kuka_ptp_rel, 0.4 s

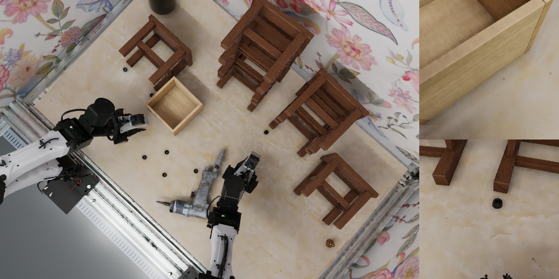R joints 30 101 43 26 15 9, 414 -121 69, 84 17 -52, 21 -98 1, 14. L joints -5 62 21 -8 22 25, 264 217 57, 57 -42 -71, -62 -79 -3, 22. Camera 277 -71 1146, 10 8 -99, 67 -74 0

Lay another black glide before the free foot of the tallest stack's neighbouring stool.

R: PTP_REL {A1 -6.55, A2 4.63, A3 2.42, A4 3.42, A5 0.39, A6 -0.45}
R: GRIP(7.1)
L: PTP_REL {A1 -16.27, A2 3.57, A3 5.64, A4 -6.23, A5 -13.26, A6 -14.97}
L: GRIP(21.4)
